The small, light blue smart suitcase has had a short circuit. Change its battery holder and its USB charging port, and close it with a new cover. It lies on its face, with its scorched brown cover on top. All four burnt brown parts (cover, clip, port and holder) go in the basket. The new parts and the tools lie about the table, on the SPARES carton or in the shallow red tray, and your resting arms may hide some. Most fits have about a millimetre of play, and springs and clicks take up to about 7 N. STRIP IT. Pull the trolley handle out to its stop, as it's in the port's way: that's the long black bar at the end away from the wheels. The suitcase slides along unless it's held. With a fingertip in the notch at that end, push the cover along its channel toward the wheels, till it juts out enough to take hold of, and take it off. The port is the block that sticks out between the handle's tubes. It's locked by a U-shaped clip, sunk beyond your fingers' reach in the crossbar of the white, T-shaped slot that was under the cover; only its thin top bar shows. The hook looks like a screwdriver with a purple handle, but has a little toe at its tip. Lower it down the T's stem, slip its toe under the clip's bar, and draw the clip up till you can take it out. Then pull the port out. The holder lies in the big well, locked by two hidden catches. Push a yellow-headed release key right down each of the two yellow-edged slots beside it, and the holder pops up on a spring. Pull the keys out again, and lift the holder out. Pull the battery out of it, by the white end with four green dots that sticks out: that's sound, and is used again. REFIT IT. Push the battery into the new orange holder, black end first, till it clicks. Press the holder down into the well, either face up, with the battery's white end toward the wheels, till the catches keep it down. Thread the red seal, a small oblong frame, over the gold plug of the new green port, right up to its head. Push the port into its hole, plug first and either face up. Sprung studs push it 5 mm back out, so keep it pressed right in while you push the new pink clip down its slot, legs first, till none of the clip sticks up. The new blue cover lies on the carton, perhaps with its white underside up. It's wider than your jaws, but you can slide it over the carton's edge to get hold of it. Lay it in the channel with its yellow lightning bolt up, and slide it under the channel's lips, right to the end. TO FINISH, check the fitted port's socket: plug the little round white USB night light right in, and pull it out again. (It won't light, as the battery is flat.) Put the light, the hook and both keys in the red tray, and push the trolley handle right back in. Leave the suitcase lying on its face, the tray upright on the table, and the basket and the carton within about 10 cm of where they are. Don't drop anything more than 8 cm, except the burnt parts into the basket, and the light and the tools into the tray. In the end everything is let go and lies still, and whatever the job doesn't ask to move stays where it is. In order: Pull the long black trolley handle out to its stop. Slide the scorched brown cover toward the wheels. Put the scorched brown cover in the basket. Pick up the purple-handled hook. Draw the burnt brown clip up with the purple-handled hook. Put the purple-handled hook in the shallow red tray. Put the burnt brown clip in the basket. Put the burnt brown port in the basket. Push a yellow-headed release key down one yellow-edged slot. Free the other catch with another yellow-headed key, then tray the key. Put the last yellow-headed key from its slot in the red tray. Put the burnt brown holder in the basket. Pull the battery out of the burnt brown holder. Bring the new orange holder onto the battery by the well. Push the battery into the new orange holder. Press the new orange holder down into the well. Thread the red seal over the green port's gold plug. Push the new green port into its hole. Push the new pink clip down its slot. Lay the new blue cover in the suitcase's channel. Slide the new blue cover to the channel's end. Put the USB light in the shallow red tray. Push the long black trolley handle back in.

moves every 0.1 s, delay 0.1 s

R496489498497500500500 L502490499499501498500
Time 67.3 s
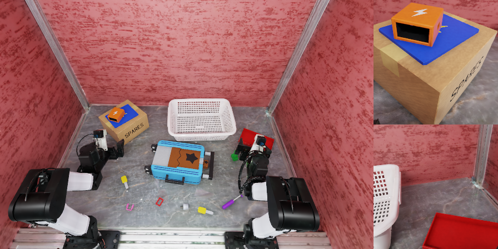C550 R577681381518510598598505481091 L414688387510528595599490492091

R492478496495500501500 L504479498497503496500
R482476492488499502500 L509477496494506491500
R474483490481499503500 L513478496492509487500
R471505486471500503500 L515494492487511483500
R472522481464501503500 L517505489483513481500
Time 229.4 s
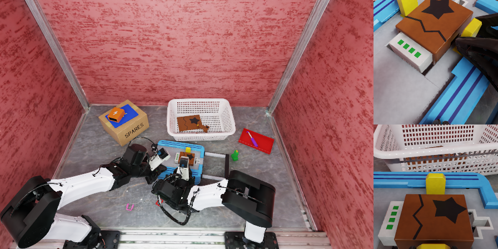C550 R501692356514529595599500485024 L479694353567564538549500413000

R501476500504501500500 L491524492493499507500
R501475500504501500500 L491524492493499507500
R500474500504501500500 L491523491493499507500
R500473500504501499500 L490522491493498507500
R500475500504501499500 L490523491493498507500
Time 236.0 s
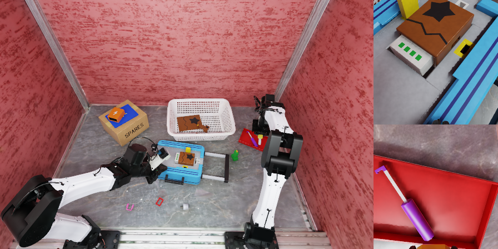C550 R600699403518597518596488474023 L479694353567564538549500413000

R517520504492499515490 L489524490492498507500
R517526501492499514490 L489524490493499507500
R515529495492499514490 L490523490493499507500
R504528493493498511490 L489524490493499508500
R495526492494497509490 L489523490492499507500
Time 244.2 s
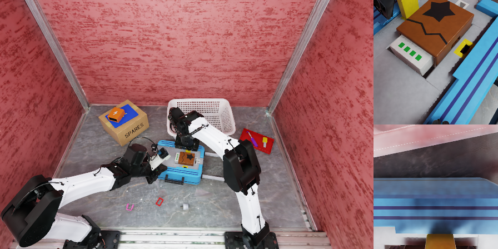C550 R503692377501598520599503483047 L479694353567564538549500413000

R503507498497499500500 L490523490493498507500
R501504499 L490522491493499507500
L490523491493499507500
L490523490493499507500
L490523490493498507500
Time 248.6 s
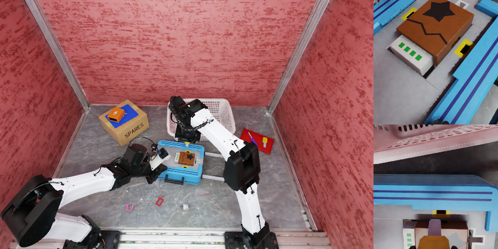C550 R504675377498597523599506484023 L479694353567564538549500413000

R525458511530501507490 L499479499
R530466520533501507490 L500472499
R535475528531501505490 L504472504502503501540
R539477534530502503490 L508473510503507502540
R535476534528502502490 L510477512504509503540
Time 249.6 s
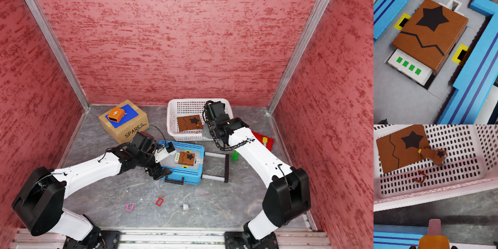C550 R533667386497578563598514487023 L482690356560576525537502407079

R532479521519500497490 L508488509501513505500
R538481522519500496490 L511487512501515506500
R531481518517500498490 L509487510502512504500
R529479519517498498490 L507488508501512504500
R529478519518497498490 L507489507500513505500
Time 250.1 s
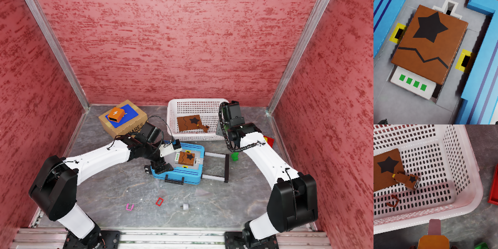C550 R547667391503570571598510486023 L484689359555582516524503403079

R535479520519497497490 L510489511500515506500
R528480517517498497490 L508489509501512504500
R527479518518497497490 L506490506500512505500
R528479519519497497490 L506491505499513506500
R534481520520497496490 L509490510500514507500
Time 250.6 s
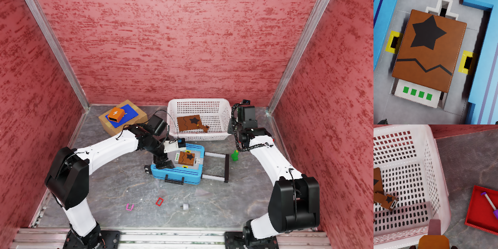C550 R560668397505562578599508487023 L487689363548587507510503401079

R528480517518498496490 L507491507500512505500
R526483518519497496490 L504493505500511506500
R526487520519496496490 L503492504500511507500
R532495521519496495490 L506492508500512508500
R527495518517497496490 L505493505500511506500
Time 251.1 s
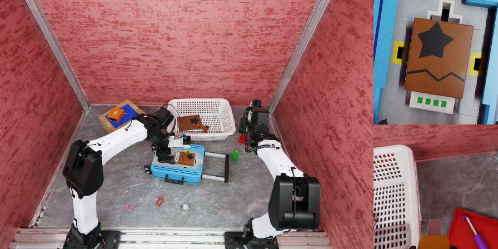C550 R575669402509551585599505487023 L489688367540591501497502400079

R521500517518496496490 L503494501499510505500
R516504516520495495490 L501495499499509505500
R519512517521496495490 L503493502500508504500
R515504513518497496490 L504493502500506502500
R508503511515497497490 L503494500500505501500
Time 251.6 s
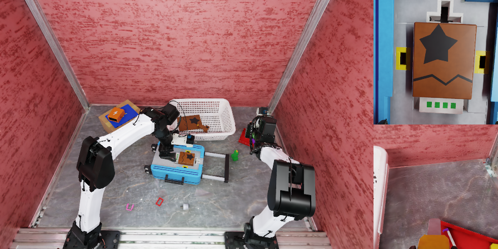C550 R585683405510544589599503488023 L490688369534594496488500401079

R500501509513497498490 L502494499500503500500
R498513507509497498490 L503494499
R498516503506497499490 L504494500
R498519502505498499490 L504493501502502498500
R498517503506498499490 L504494502502502498500
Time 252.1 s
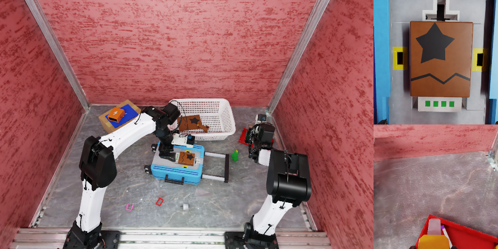C550 R586692407508543590599503490023 L490687369533594495486499401079

R499520504505498500490 L503495501
R498517502505498500490 L502497501
R498510502506498500490 L501498500
R499504502507499499490
R500502503507499499490
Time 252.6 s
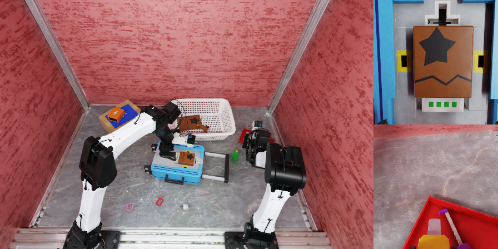C550 R585704407507545589599503491023 L491687369533594496485501401079

R500501502506499499490
R499500501506499499490
R499496501506499499490
R499497501506499499490
R499497501506499499490
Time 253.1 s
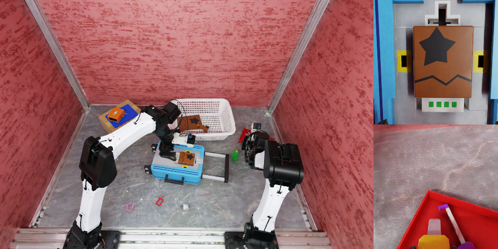C550 R585708407507545589599503491023 L491686369533594496485501401079

R499499500506499499490
R499499500506499499490
R499496500506499499490
R499492500506499499490
R499490500506499499519
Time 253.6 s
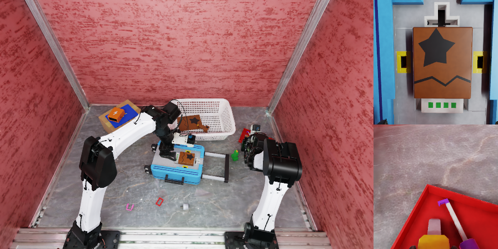C550 R585711408507545589600503491023 L491686369534594495485501401079

R499490500506499499519
R499491499505499499514
R499492499505499500500
R499492500504499500500
R500492501504500500500
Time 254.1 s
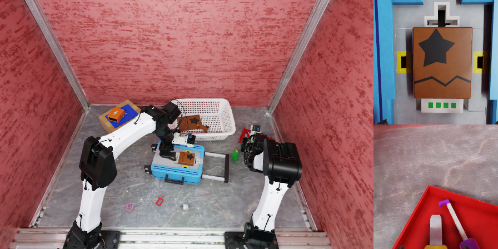C550 R585710407506543590600503491041 L491686369534594495485501401079

R501493502503500500500
R501495501
R501497500
hold
hold
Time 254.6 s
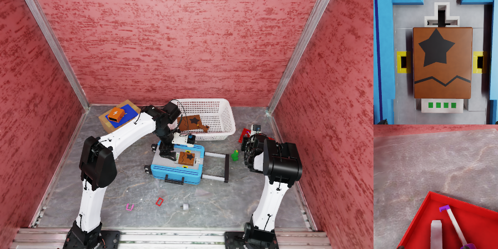C550 R585709408506540591600503492041 L491686369534594495485501401079

hold
L512505497
L522509495
L525512494
L523518498500499502500
L516523502499498502500
L511523505500497502500
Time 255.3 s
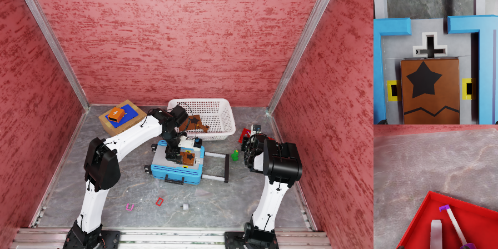C550 R585709408506540591600503492041 L499688365534594494482500402079

L508520506501497502500
L507518505501497502500
L505518503500498503500
L503521503500498503500
L501522504500498503500
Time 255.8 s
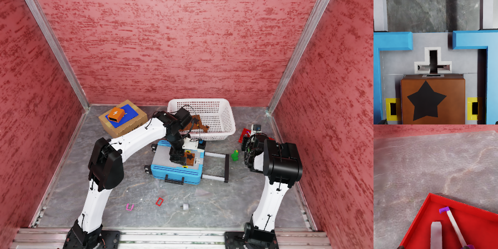C550 R585708408506540591600503492041 L502691365535594494483500401079

L501522505501498503500
L500522503500498503500
L499521503500499504500
L498520502499499504500
L497518503499499504500
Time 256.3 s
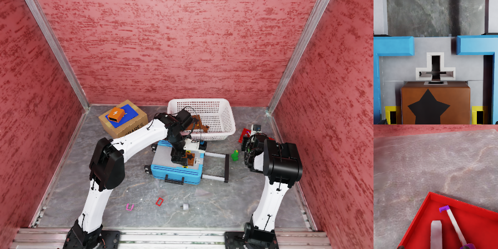C550 R585708407506541591600503492041 L503692365535593495484501401079

L497516503500499503500
L497515503500499503500
L497514503500499503500
L497513502500499503500
L497511501
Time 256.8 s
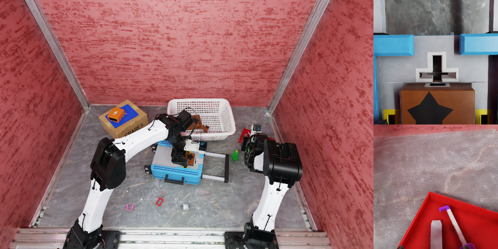C550 R585708407506541591600503492041 L503695366534594495484501401079

L498506500
hold
hold
L500499500500500500467
L500499499500500500467
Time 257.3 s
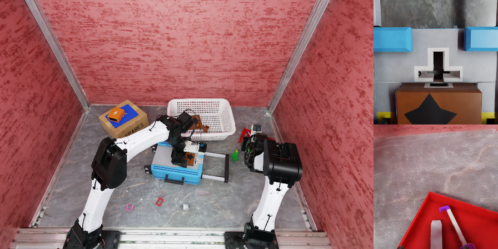C550 R585708407506541591600503492041 L502697366532595496485501401064

L500499499500500500481
L500499498499500500490
L500499498499500500490
L500499498499500500490
L499499498
L500499498
L500499498
hold
L500492499
L500484499
L500477499
L501471499
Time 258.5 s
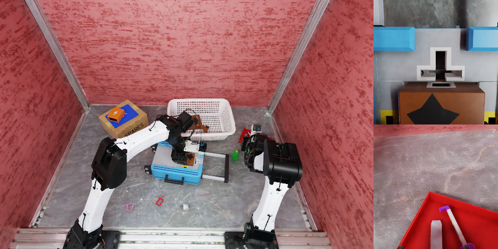C550 R585708407506541591600503492041 L502695367532595496485501401057

L501477499
L501486499
L502493500
L503494502
L504493503
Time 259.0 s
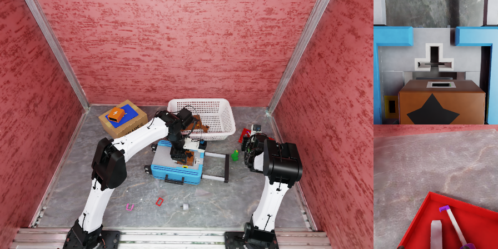C550 R585708407506541591600503492041 L501691365530595494485499401057

L504494504
L504495503
L503497502
L502498501
hold
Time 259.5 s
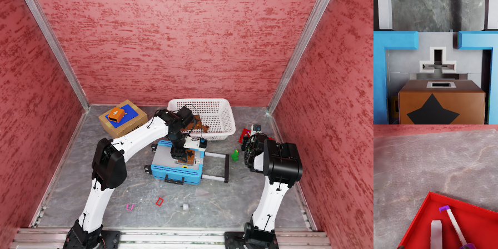C550 R585708407506541591600503492041 L502689366532595495485500401057

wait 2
L502498501498496498490
L503495502497491497490
L504492503495485495490
L505489505494481494490
R498489491 L505486505493479493490
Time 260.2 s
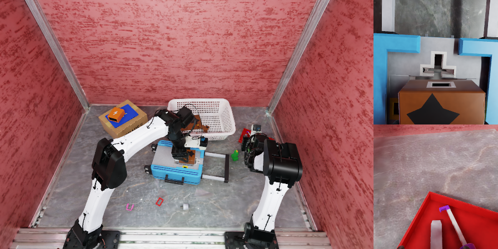C550 R585708407506541591600503492041 L504688366535593494494496400057

R496478481501500501500 L505484504493478492490
R496477481 L503484504495482494490
R493477479502501504500 L501483505496483494490
R489483474501501506500 L500479505496483493490
R485485466500501509500 L500477506497482492490
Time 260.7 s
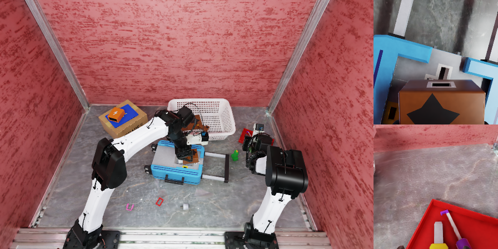C550 R584698400507537593599506491041 L506688366540591494514487402057

R488488475501501507500 L499478505498486493490
R487485478502501507500 L499476506499486493490
R485487475501500508500 L501474506499485493490
R481485467501500509500 L500474506498483492490
R485487476501500507500 L499476506499486493490
